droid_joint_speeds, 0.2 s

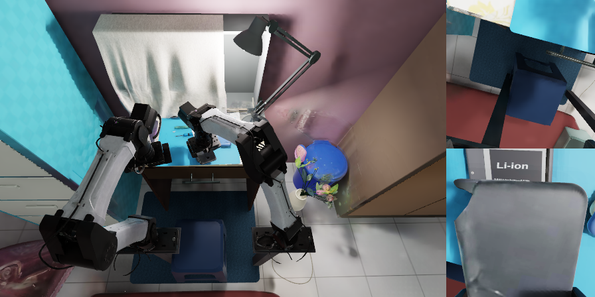R joints 42 121 96 -60 3 18, 323 48 59, 9 3 -100, 40 -92 1, 70. L joints -9 68 65 -78 -5 -24, 208 210 178, 18 5 -98, 26 -96 -1, 94. Camera -151 -13 856, 52 -1 -85, -1 -100 1

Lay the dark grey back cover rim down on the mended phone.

[0.00, 0.10, 0.08, 0.00, 0.00, -0.05, 0.69, 0.00, 0.00, 0.00, 0.00, 0.01, -0.02, 0.01]
